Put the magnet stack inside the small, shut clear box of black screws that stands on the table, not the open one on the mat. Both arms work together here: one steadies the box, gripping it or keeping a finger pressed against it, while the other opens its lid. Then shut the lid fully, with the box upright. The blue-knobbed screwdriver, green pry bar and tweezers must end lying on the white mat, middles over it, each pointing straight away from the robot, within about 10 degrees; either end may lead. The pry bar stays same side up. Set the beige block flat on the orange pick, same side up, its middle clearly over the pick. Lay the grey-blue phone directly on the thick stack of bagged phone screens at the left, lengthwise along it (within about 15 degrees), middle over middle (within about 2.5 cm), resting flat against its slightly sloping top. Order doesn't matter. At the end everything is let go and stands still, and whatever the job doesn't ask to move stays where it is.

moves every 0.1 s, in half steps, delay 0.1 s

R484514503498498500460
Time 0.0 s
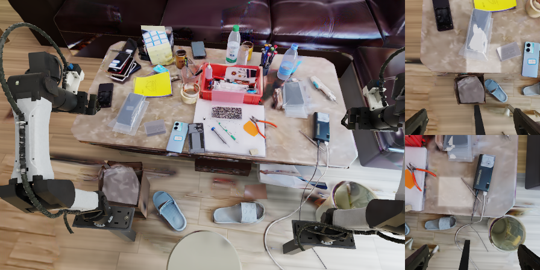C558 R631659363501588547600501496093 L411658377505588548600499492093

R468526506498496500460
R431558512494494500475
R405574515492492498500
R391584520494494498500
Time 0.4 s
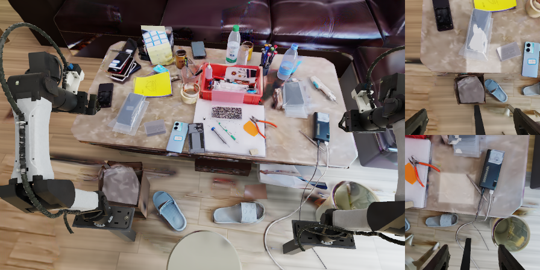C558 R624665364498590543600501501052 L411658377505588548600499492093

R393584528496498498500
R396586532498500498500
R396586536498502498500
R394594538496502498500
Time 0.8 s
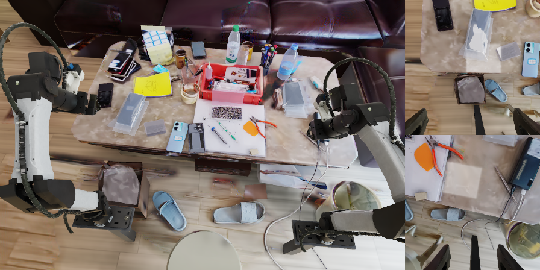C558 R603681366495593536599501512051 L411658377505588548600499492093

R392596538494502498500
R390594538494500500500
R388594538496498500500
R394590534496498500500
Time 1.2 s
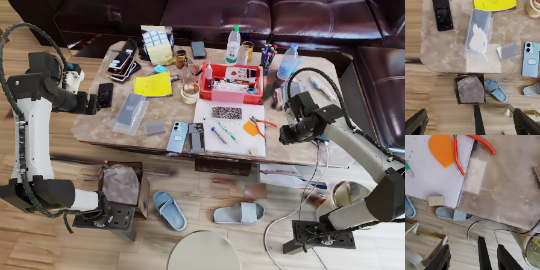C558 R584697370494595530598501517051 L411658377505588548600499492093

R397586530496498500500
R415570527496500500500
R427552526498500500500
R447526527
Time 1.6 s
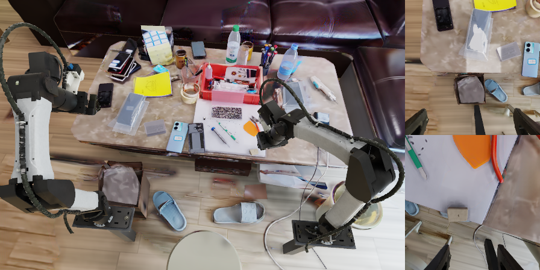C558 R569712372494597523598501522051 L411658377505588548600499492093

R463512522
R481504513
R492500508
R496498506
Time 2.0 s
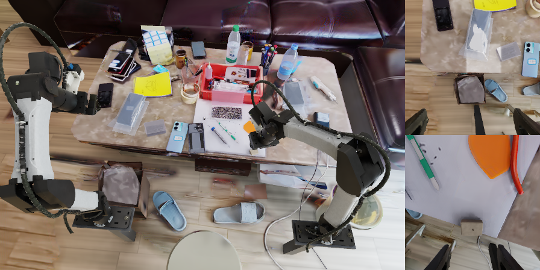C558 R563715375493597524598502522051 L411658377505588548600499492093

R498498506
R498498504
R498498504
hold
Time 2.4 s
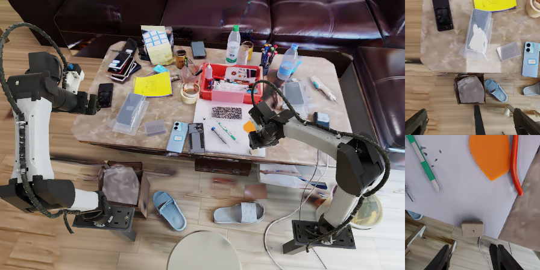C558 R563715375493597525598502521051 L411658377505588548600499492093

hold
R502502498
R502502498
hold
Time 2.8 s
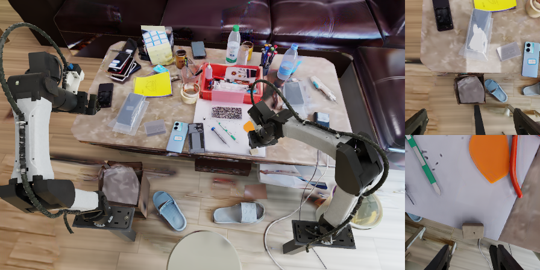C558 R562715376493596526598501521051 L411658377505588548600499492093

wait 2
R502516494
R502532492498502500500
R502554492
R503574490
R504572494
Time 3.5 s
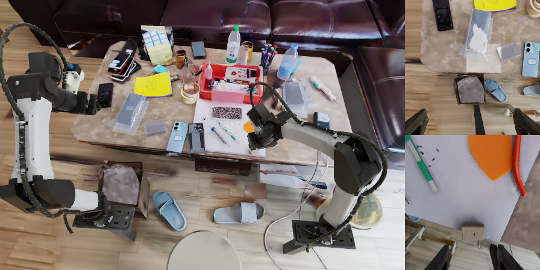C558 R563719375494597524598501520051 L411658377505588548600499492093

R500558498
R496536504
R494524506
R496516502
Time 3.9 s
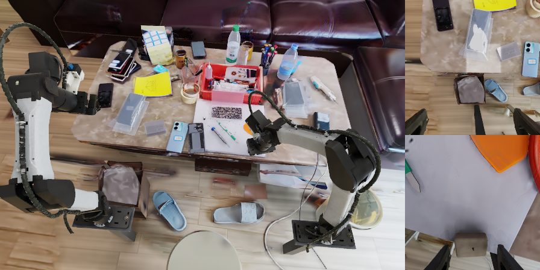C558 R563727374495597523598500520051 L411658377505588548600499492093

R500514498
R504514496
R506514494
R506514494
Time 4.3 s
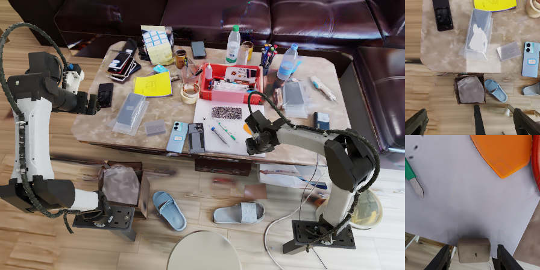C558 R562727375494597525598501520051 L411658377505588548600499492093

R504510494
R502504498
hold
hold
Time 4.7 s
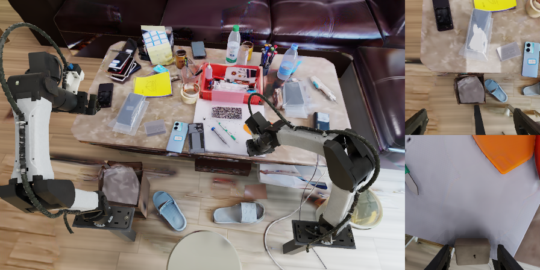C558 R563729374494597525598501520051 L411658377505588548600499492093

hold
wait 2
R500498500500500500495
R500500500500500500495
R500500500500500500492
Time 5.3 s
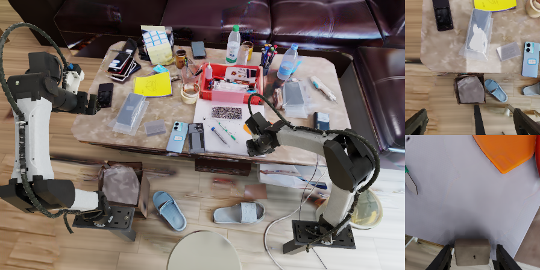C558 R563729374494597525598501520048 L411658377505588548600499492093

R500500500500500500492
R500500500500500500492
R500498500500500500492
R500500500500500500492
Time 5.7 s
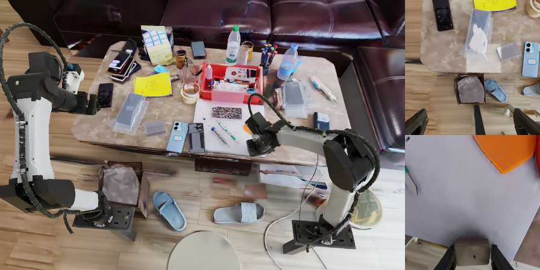C558 R563729374494597525598501520036 L411658377505588548600499492093

R500498500500500500492
R500498500500500500492
R500500500500500500495
R500500500500500500495
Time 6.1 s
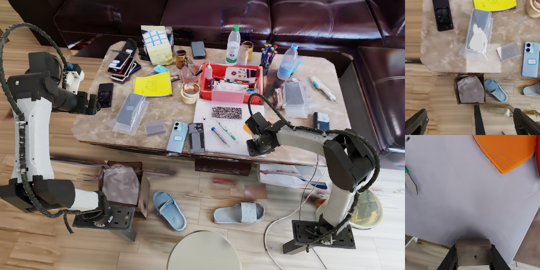C558 R563729374494597525598501520034 L411658377505588548600499492093

R500482500500498500506
R500464500
R499440514500484500500
R498416530502474502500
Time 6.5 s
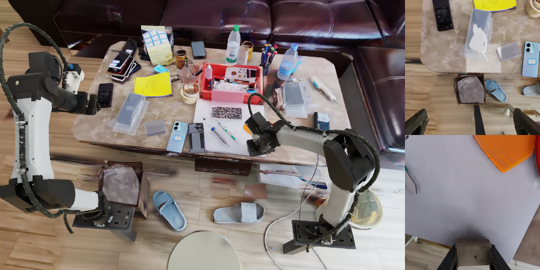C558 R563728374495597524598500520034 L411658377505588548600499492093

R493414560504454504500
R496428576502440502500
R498456580500428500500
R496488576496422496500
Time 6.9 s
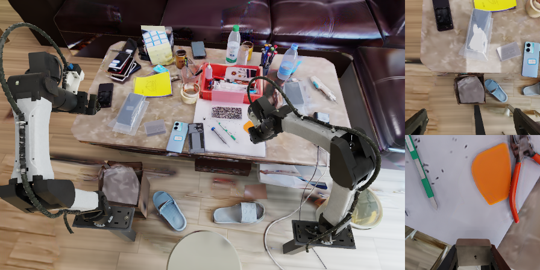C558 R563716386489596527593500536034 L411658377505588548600499492093

R496512564492420494500
R493518562494420496500
R491520559496424500500
R491526553496430500500
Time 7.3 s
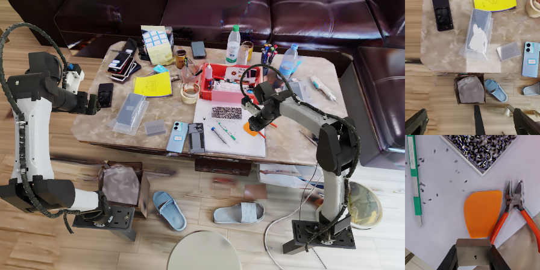C558 R563718400484596521576499565034 L411658377505588548600499492093

R492536529496448502500
R490544507496464502500
R491540490496476504500
R490534493496484504500
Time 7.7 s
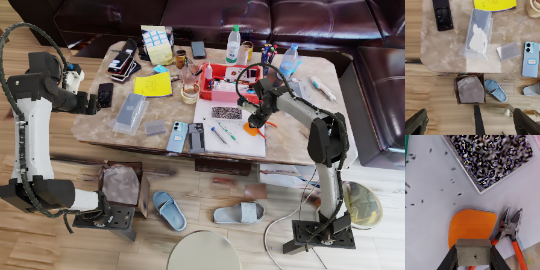C558 R564723406481597516560498580034 L411658377505588548600499492093

R490528499498490506500
R490522501498492506500
R490516499498494506500
R492512498498494506500
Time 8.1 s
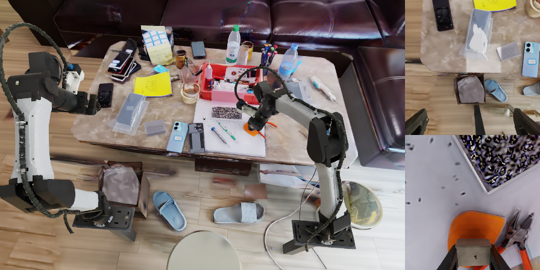C558 R563726405481597515558499582034 L411658377505588548600499492093

R492510498496494504500
R494510496496494504500
R494508496496494504500
R492504498498496506500
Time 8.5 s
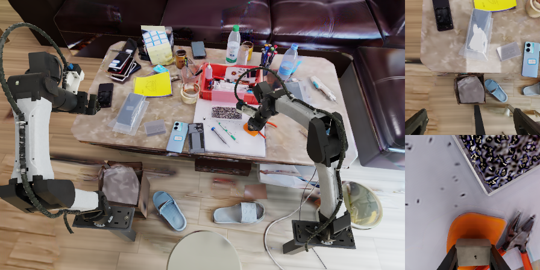C558 R563727405480597515557499582034 L411658377505588548600499492093

R494504498498496504500
R496504500
hold
hold
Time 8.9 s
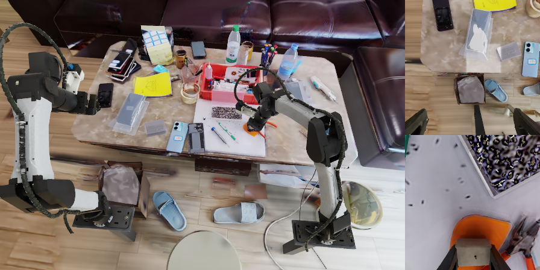C558 R562728405479597513556501583034 L411658377505588548600499492093

R500496504
R500494504
R500494504
R500494504
R500496504
R500496504
R500496502
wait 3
R500498500500500500514
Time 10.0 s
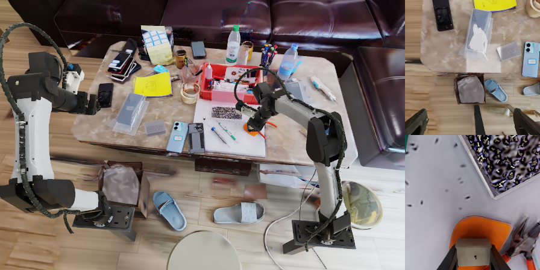C558 R562728405478597513555501583034 L411658377505588548600499492093

R500498500500500500506
hold
hold
hold
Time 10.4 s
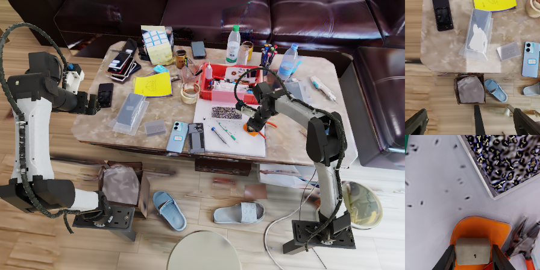C558 R562728405478597514555501583040 L411658377505588548600499492093

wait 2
R500484500
R500470500
R498440498
R495416490
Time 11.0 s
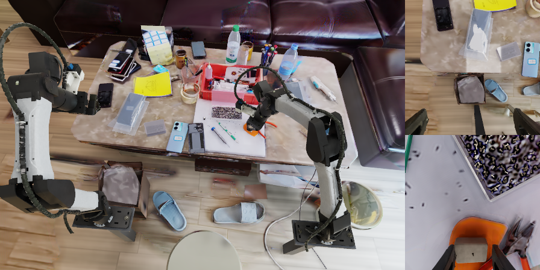C558 R562726406478596515555500583040 L411658377505588548600499492093

R463412478500512502500
R432418462502522506500
R399442448502532508500
R375454445507538512500
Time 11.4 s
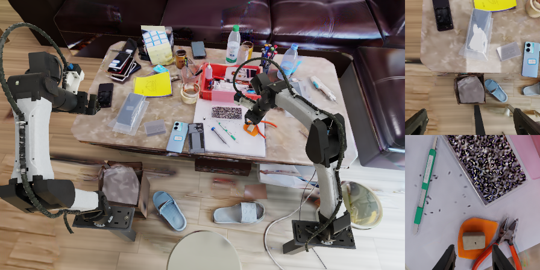C558 R556716406476596518559500581040 L411658377505588548600499492093

R377478455509544514500
R390496470511548513500
R415508483511544513500
R429514492511540511500
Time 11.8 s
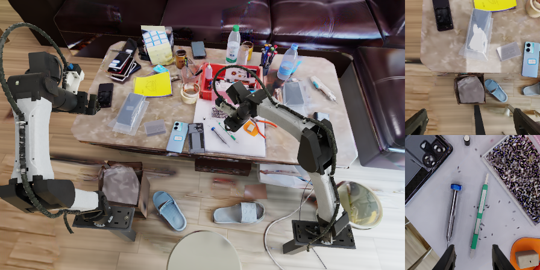C558 R534714396474594523569501572040 L411658377505588548600499492093

R456520498508534508500
R472522502506526506500
R488526503502518502500
R496526502500512498500
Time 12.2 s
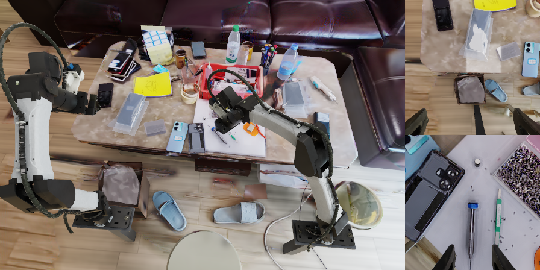C558 R527713395473591530578502563040 L411658377505588548600499492093

R500524500500508498500
R500522498500506496500
R498520498500506498500
R498520496
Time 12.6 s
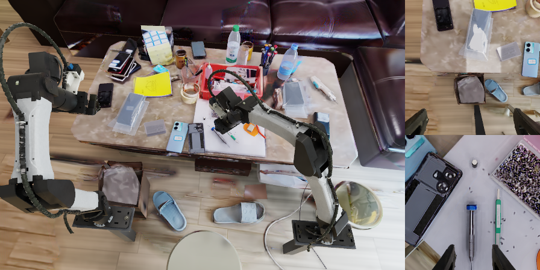C558 R526714396473591531580503560040 L411658377505588548600499492093

R500520496
R502516496
R502510498
hold
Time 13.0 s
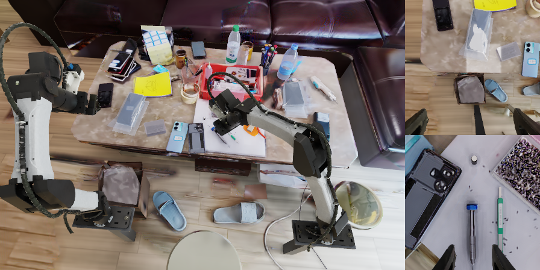C558 R526716395475592531581502559040 L411658377505588548600499492093

hold
hold
hold
R498512498500496500495
R498524498502494500495
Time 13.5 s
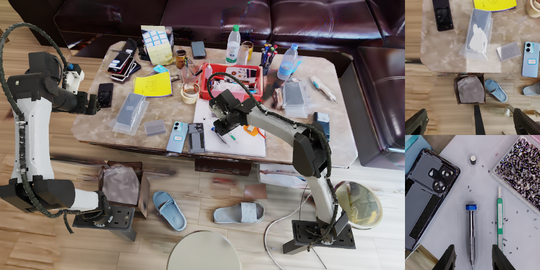C558 R526717396475591532581502559039 L411658377505588548600499492093

R496544498502494500492
R492554498504492502492
R488548503504492504494
R488542507504492504500
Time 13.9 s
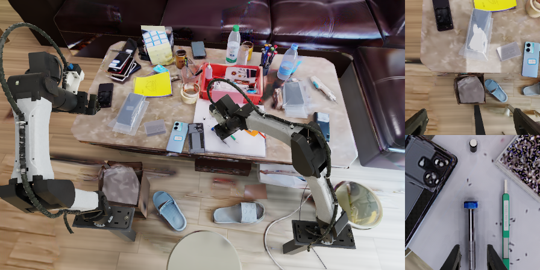C558 R527724394476592531581502559029 L411658377505588548600499492093

R488524509504494504500
R488512509504494504500
R492502506504496504500
R494500504502496502500
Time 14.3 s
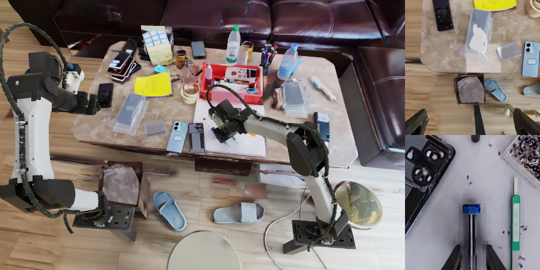C558 R526729395475591532580501560028 L411658377505588548600499492093

R496500500
R496498500
R496498500
R496498500
R496498500
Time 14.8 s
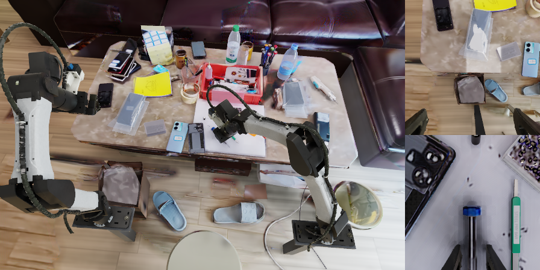C558 R526729395474591532580501560028 L411658377505588548600499492093

hold
hold
hold
hold
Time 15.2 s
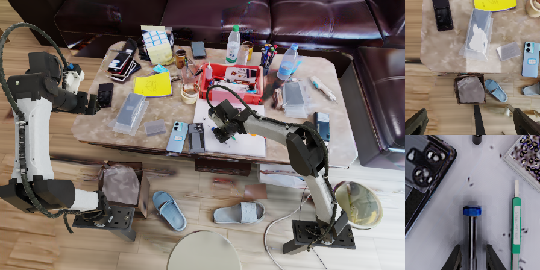C558 R526729395474591532580501561028 L411658377505588548600499492093

R498498502
hold
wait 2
R498498500500500502494
R500498500500500502494
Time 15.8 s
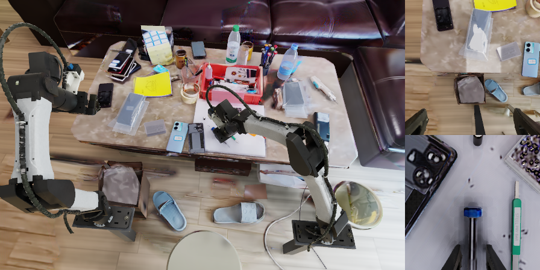C558 R526729395474591532579501561027 L411658377505588548600499492093

R500498500500500500488
R500498500500500500488
R500498500502500500490
R500498500502500500493
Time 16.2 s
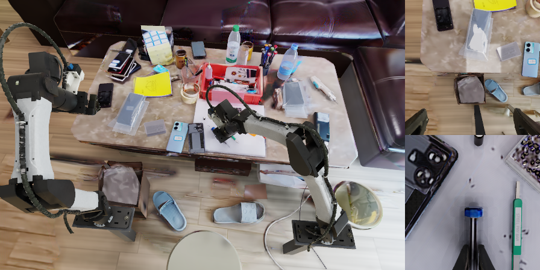C558 R526729395474591532579501561011 L411658377505588548600499492093

R500498502502500500495
R500498502502500500495
R500498500500500500495
R500500500500500500495
R500480500500502500504
R500460500500504500500
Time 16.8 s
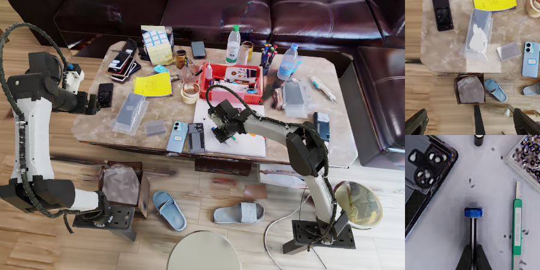C558 R526729395474591532579501561008 L411658377505588548600499492093

R496446502500520500500
R492436504500534502500
R492448504500554502500
R496470502498570500500
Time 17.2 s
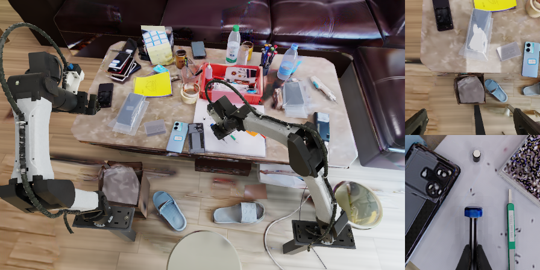C558 R523723396475590535583502555008 L411658377505588548600499492093

R504494504494580496500
R510514503492584494500
R520524501492582494500
R526522497492580492500
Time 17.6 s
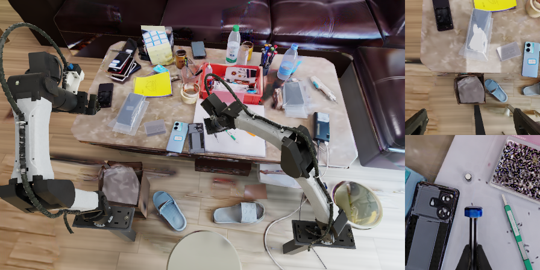C558 R518719398484590542596505526008 L411658377505588548600499492093

R528534496494564492500
R524548499496548492500
R530554492495532490500
R526548495498520492500
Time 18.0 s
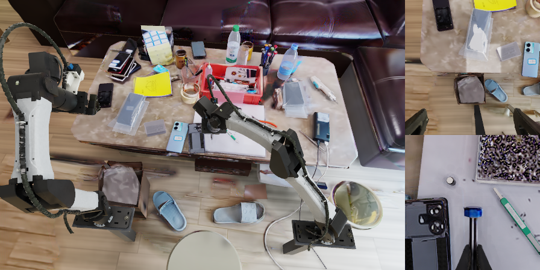C558 R518723398496591542600505500008 L411658377505588548600499492093

R520530497500514494500
R516522499502510494500
R510508503504508496500
R510506503504506496500
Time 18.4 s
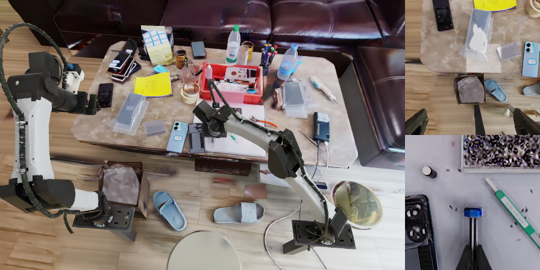C558 R520728398499592540600503495008 L411658377505588548600499492093

R512506501502506496500
R514508499502506494500
R514508499502506494500
R514508499502506494500
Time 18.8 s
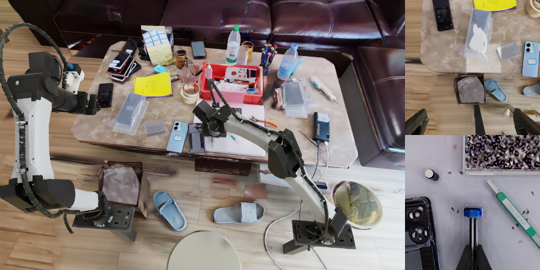C558 R520728398499591541600504495008 L411658377505588548600499492093

R512506497500506494500
R508502500
R506502498
hold
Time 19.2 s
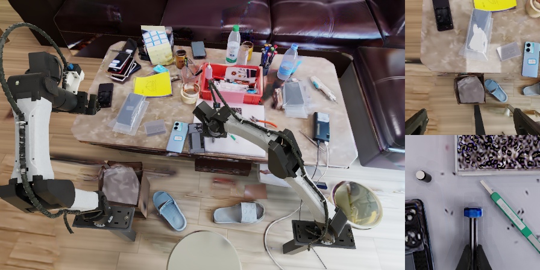C558 R521729398502591542600502492008 L411658377505588548600499492093

hold
hold
hold
hold
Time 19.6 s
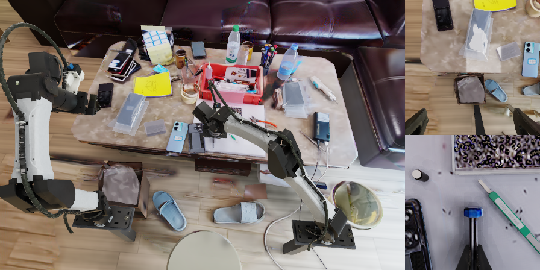C558 R521729398502591541600501492008 L411658377505588548600499492093

hold
hold
hold
R498500500500498502514
R498500500500498502514
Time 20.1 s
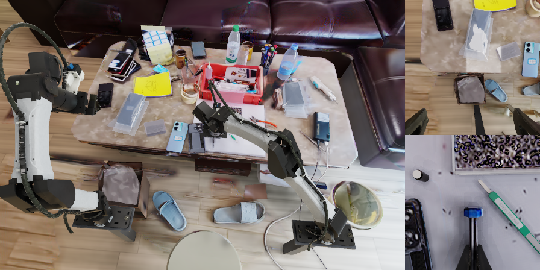C558 R521729398503591541600501492010 L411658377505588548600499492093

R498500500500498502510
hold
hold
hold
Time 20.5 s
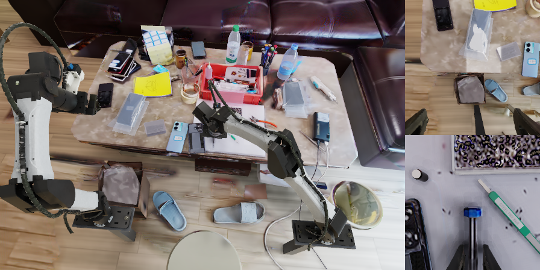C558 R521729398503591541600501492021 L411658377505588548600499492093

R500482500
R500468498
R506436500
R512402503
R520406507494476500500
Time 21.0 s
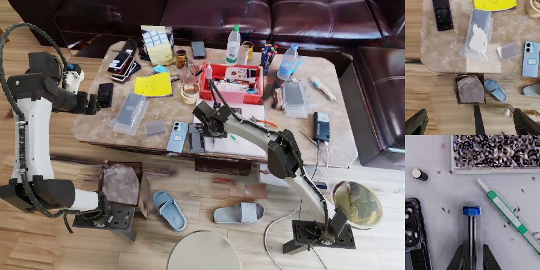C558 R521727398503591541600501492021 L411658377505588548600499492093

R528428504486452495500
R548460503477432491500
R555472509475422491500
R550476505478420493500
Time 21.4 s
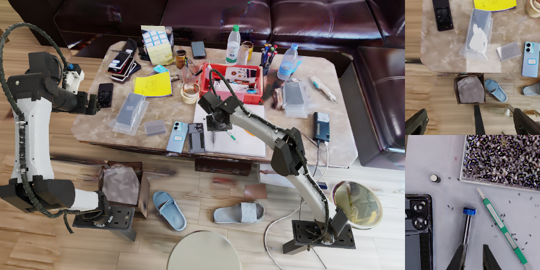C558 R525720400497594535599499512021 L411658377505588548600499492093

R538472504480420497500
R526472495482428499500
R520470493486436499500
R510474495490452501500
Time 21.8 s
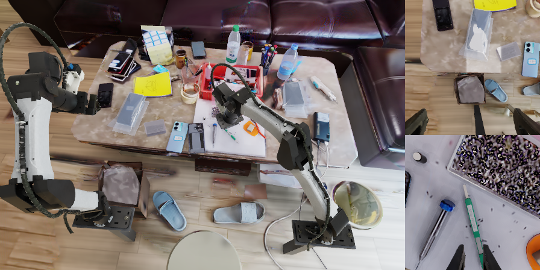C558 R533720402491597523590498544021 L411658377505588548600499492093

R510490491490464501500
R507504490490478499500
R505512488490486499500
R504512492490492501500
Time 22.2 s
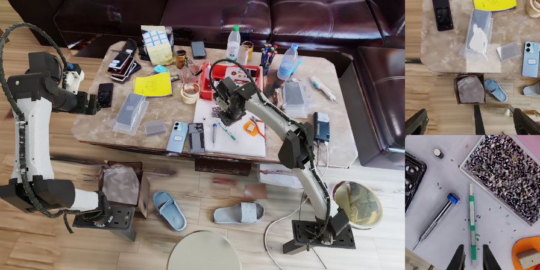C558 R534716403487597520582499558021 L411658377505588548600499492093

R502508496492496500500
R502506498494496502500
R504504498
R504502496
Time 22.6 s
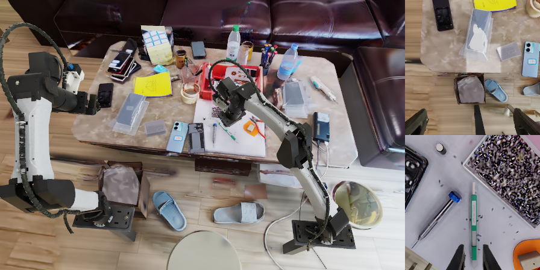C558 R534717402487598518580500560021 L411658377505588548600499492093

R502502496
R502500496
hold
hold
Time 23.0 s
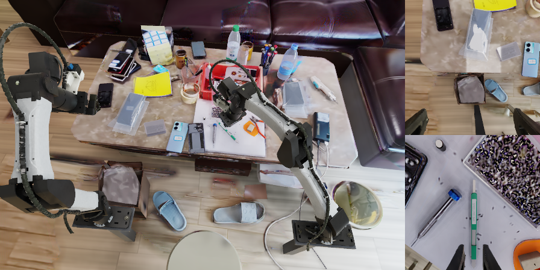C558 R535718402486598516580501560021 L411658377505588548600499492093

R500496500
R498492502
R498492502
R496488504
